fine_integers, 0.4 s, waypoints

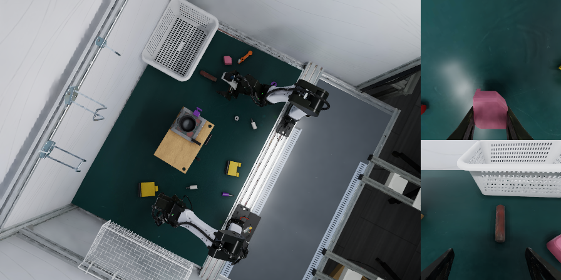R 388 -285 67, 88 12 -46, 9 -99 -7, 92. L 313 359 42, 11 24 -97, 90 -43 -1, 39. Camera 286 43 1378, 2 -4 -100, -89 -46 0
38770,-28504,6656,-25957,-696,-15683,9200,31260,35867,4228,-25190,-15866,-3265,3854

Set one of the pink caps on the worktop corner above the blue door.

38776,-28503,6670,-25953,-698,-15690,9200,31411,35535,4846,-25262,-15856,-3439,0
